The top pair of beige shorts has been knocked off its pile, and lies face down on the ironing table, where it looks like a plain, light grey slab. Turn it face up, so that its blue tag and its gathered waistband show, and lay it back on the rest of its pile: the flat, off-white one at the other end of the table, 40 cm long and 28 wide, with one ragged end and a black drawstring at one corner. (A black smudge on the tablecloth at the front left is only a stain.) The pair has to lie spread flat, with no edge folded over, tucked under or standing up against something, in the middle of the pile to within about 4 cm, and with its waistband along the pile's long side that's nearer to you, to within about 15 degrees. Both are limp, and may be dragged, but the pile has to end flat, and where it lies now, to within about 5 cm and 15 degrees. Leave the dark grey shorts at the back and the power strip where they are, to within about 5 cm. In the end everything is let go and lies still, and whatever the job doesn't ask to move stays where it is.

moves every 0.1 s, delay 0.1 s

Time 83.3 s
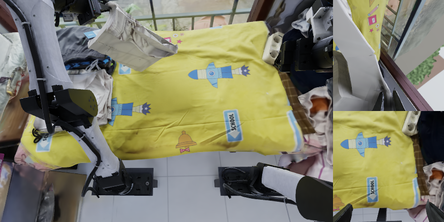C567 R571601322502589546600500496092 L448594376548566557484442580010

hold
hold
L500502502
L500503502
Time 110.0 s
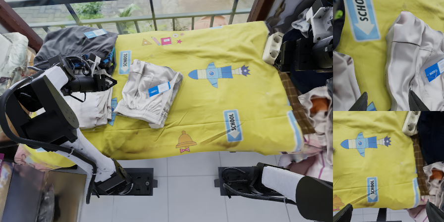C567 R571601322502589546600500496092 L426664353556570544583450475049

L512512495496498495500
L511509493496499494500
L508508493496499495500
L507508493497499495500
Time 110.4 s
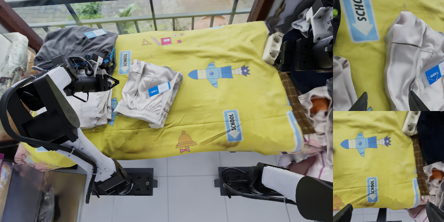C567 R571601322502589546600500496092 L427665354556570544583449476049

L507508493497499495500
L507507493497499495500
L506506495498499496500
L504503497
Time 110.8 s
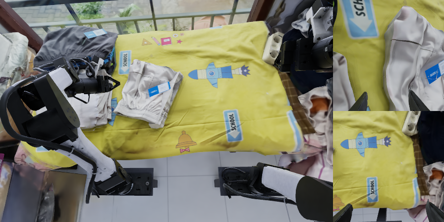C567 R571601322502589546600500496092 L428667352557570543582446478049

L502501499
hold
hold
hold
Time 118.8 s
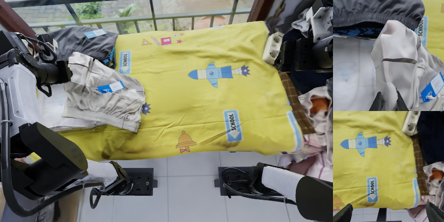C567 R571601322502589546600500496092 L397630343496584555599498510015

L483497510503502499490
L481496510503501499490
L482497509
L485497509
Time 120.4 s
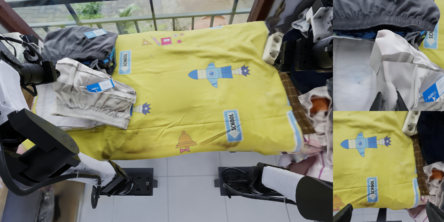C567 R571601322502589546600500496092 L387629344496583556599497510014

L500498503
L500498502
hold
hold
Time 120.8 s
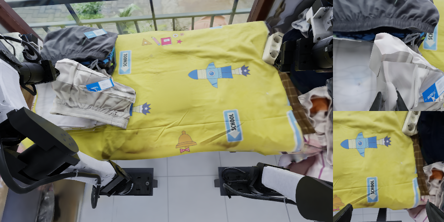C567 R571601322502589546600500496092 L387629345497583556599497510014

hold
hold
hold
hold
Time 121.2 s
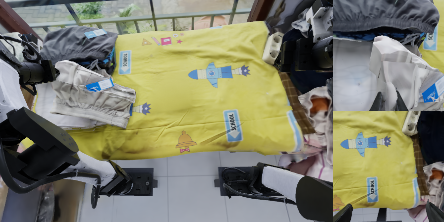C567 R571601322502589546600500496092 L387629345497583556599496511014

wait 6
L490511501501500497490
L480522501501500495490
L478526500500500494490
L479529500500501493490
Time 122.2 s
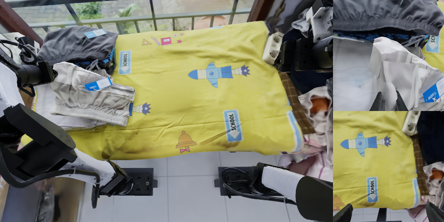C567 R571601322502589546600500496092 L382633345499582557599492513014

L479528502501502493490
L481526502500502494490
L478529500500502494490
L476530500500502495490
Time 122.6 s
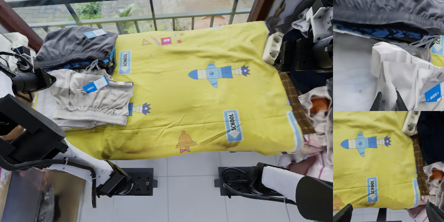C567 R571601322502589546600500496092 L375641346507581559597481515014

L478528499500502497490
L473528498
L470525499499502501489
L475518500500502501490
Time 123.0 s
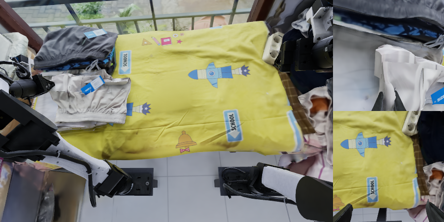C567 R571601322502589546600500496092 L366651347512579560595474516010

L472518498499502504491
L470516498499503506491
L475513498498503506491
L476513495497503507491
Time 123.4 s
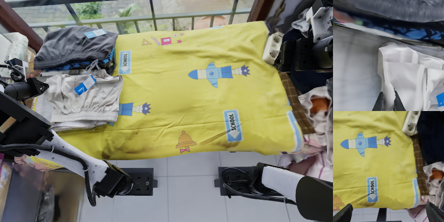C567 R571601322502589546600500496092 L356655348509579561596476516010

L478512495496503508491
L477512494496502509491
L481513492495501508491
L482513491495501508491
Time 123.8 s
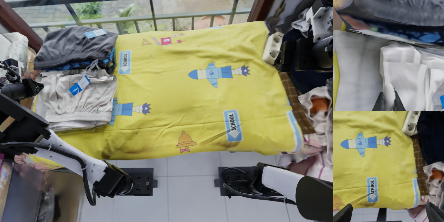C567 R571601322502589546600500496092 L351656348507578562597481514010

L482512491494501508491
L482512491494501508491
L483513491494500507491
L485513490494500507491
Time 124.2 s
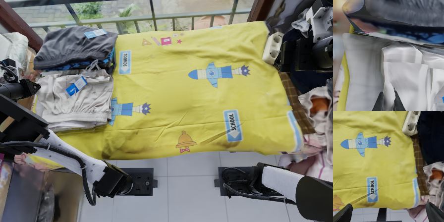C567 R571601322502589546600500496092 L347656348504579562598484514010

L485513490494500507491
L484513490494500507491
L487513490494500506491
L489513490494500505491
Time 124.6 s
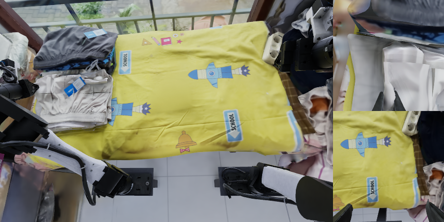C567 R571601322502589546600500496092 L345656348502579561598487513010

L491512490494500505491
L491512491494500504491
L492512491494500504491
L492512490494500504491
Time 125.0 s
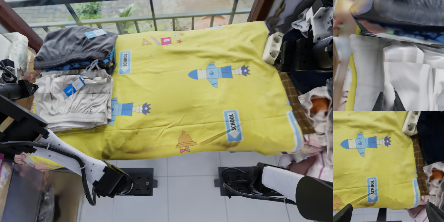C567 R571601322502589546600500496092 L344656348501579561599489513010

L494511491495500503491
L495510492496499502491
L497509494496499501491
L499508495497499500491
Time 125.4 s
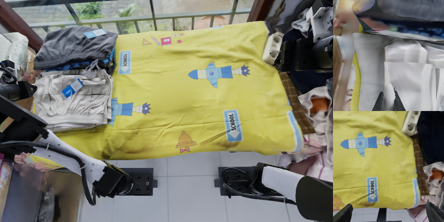C567 R571601322502589546600500496092 L343657347499580560599492512010

L500507496
L500507497
L501507497
L501506498
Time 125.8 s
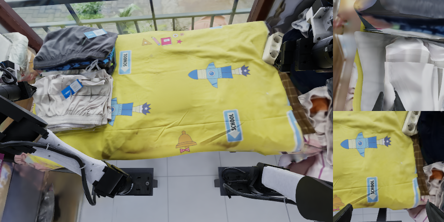C567 R571601322502589546600500496092 L342657347498581559599493513010

L502506499
L503505500
L504505500
L504504500
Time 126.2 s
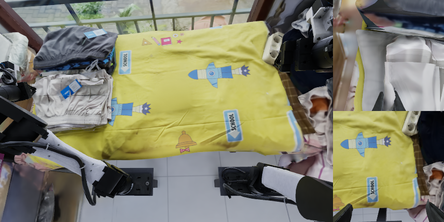C567 R571601322502589546600500496092 L342658346498581558599493513010

L504504501
L504504501
L504504501
L504503501
L503503501
L503503500
L503503501
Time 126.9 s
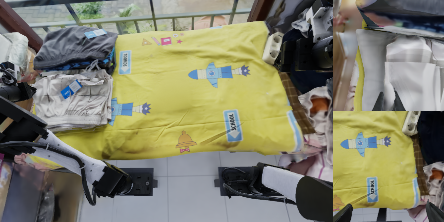C567 R571601322502589546600500496092 L342658346498581558599493514010

L503502501
L503502501
L503502501
L502502500
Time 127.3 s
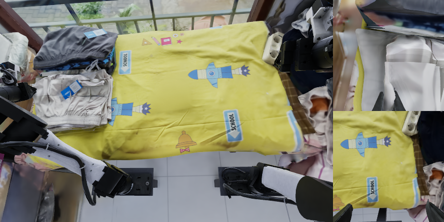C567 R571601322502589546600500496092 L342658346498581558599493514010

L502501500
hold
hold
hold
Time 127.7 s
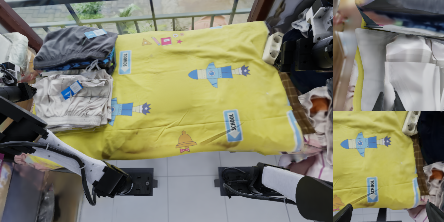C567 R571601322502589546600500496092 L342658346498581558599493514010

hold
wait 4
L494504500
L490508499
L490507501
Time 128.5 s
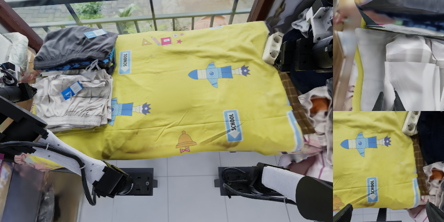C567 R571601322502589546600500496092 L342659346499581559599491514010

L489509500
L489512499
L489513498
L491513497497500502491
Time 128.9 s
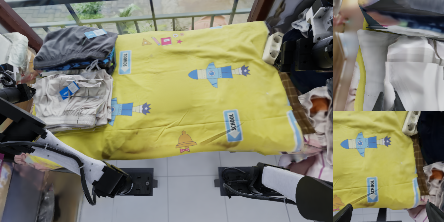C567 R571601322502589546600500496092 L340660346500580560599490513010

L492515497497500502491
L491517496496500502491
L492518496496500502491
L493518497496500502491
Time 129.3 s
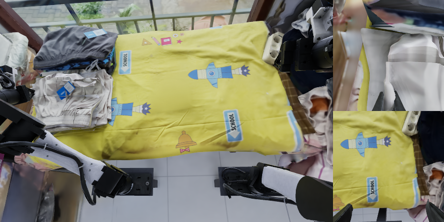C567 R571601322502589546600500496092 L338662345499580561598490514010

L496516498496500501491
L498515499496501501491
L499514500496501501491
L499513501497501501491
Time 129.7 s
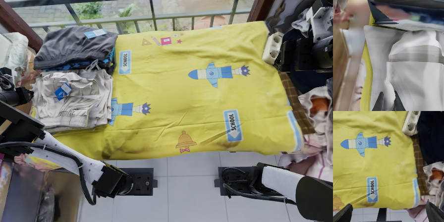C567 R571601322502589546600500496092 L337663344499580561598490515010

L499512502497501502491
L500512502497501501491
L501511502496501501491
L501511502497501501491
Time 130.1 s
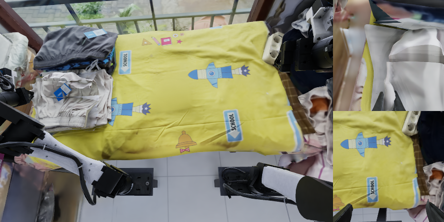C567 R571601322502589546600500496092 L336663344499580560598490515010

L500511503497501502491
L501511503497501501491
L501510502497501501491
L501510503497501501491
L501510503497501501491
L501510503497501501491
L501509503497502501491
L502509503497502501491
L501508504497502502491
L501508505497501502491
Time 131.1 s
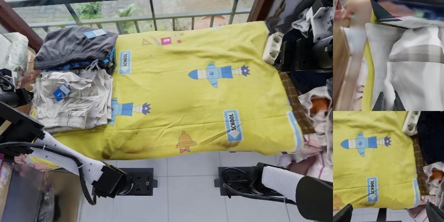C567 R571601322502589546600500496092 L336664343498580560598491515010

L501508505498501502491
L502508504497501501491
L503508504497501501491
L502508504497501501491
L502508504497501501491
L502502505
L500495506
L498489506
L496482509500502503491
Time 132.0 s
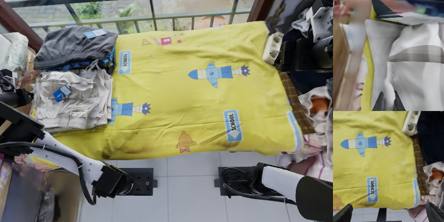C567 R571601322502589546600500496092 L337665341500583556598489516010

L494481512503502504491
L491471514505502507491
L491470514506502508491
L491470514506502508491
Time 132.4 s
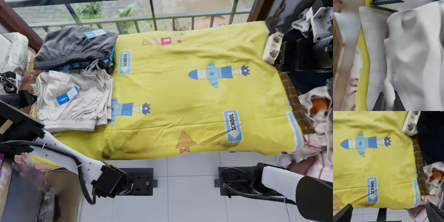C567 R571601322502589546600500496092 L338667341503585553598486516010

L491470513506502508491
L491470514506502508491
L493472512506501507491
L495477508505501505491
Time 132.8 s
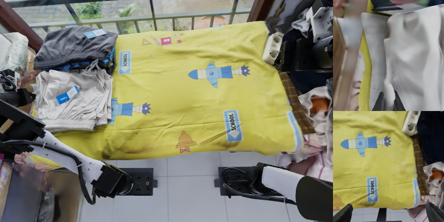C567 R571601322502589546600500496092 L337665343501584554598489515010

L497481505504500503491
L498482504504500502491
L499485502503500502491
L500487502503500501491
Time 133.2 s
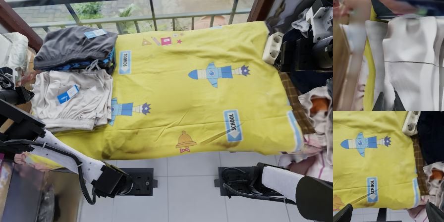C567 R571601322502589546600500496092 L335663344499583555599492515010

L501488501
L501489501
L500493500
L500498499
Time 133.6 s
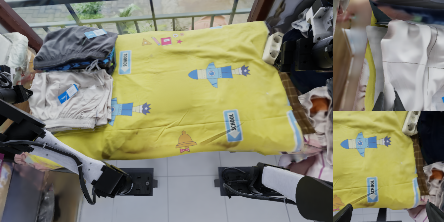C567 R571601322502589546600500496092 L335660345498582557599492514010

hold
L500502499
L500502499
L500502499
L500502499
L500502499
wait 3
L501505500500500500514
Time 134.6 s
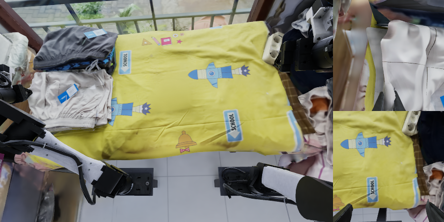C567 R571601322502589546600500496092 L336660345498582557599492514010

L501509500500500500505
L502508499499500499514
L503506497498501499508
L503505497499501499505
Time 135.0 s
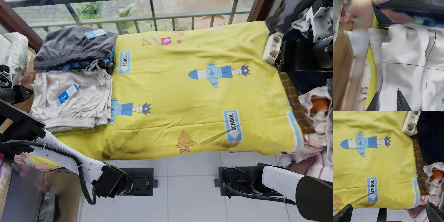C567 R571601322502589546600500496092 L335661345497581558599493515023

L503505498
L503505498
L503504498
L503499495
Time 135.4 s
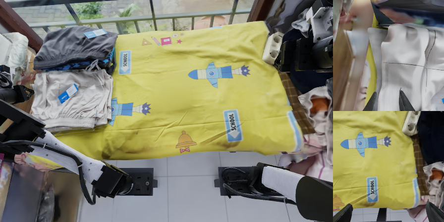C567 R571601322502589546600500496092 L335661345497581558599493515025

L503494491
L502482485
L500471479
L496457471500501502508
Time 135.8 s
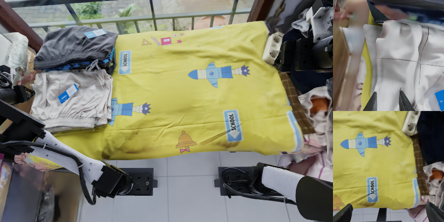C567 R571601322502589546600500496092 L338659343500582557598490515025

L493446467501501503508
L490436469503501506512
L489432471504502507509
L491451482504502507500
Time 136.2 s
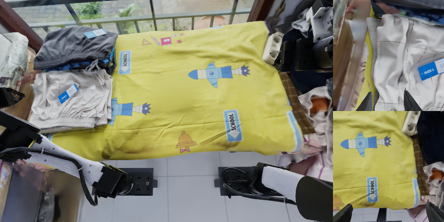C567 R571601322502589546600500496092 L339641330503584555598486516041

L490474494503502507500
L495497499501502503500
L496502500
L496503500
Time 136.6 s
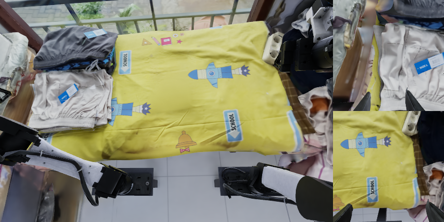C567 R571601322502589546600500496092 L337634329499582557598491515041

L496503500
L496503500
L497504499
L497505499
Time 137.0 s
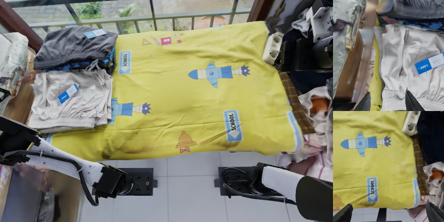C567 R571601322502589546600500496092 L337633329498581558599493514041

L498506499
L498507499
L499507499
L499505499
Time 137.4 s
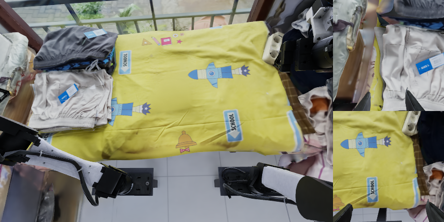C567 R571601322502589546600500496092 L336634329498581558599493514041

L500502499
hold
hold
hold
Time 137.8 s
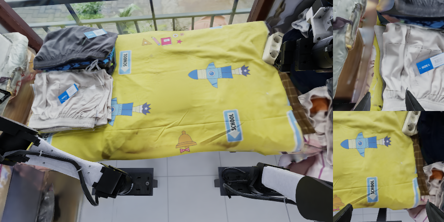C567 R571601322502589546600500496092 L336635329498582558599492514041

hold
hold
hold
hold
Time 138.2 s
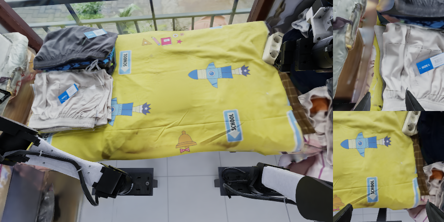C567 R571601322502589546600500496092 L336635329498582558599492514041

hold
hold
hold
hold
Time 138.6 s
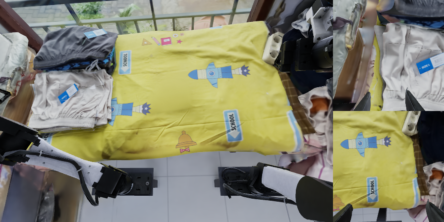C567 R571601322502589546600500496092 L336635329498582558599492514041

hold
hold
hold
hold
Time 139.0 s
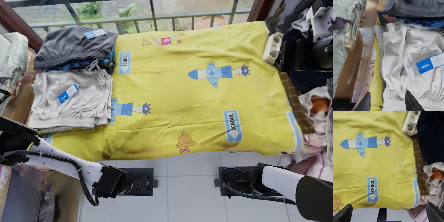C567 R571601322502589546600500496092 L336635329498582558599492514041

done
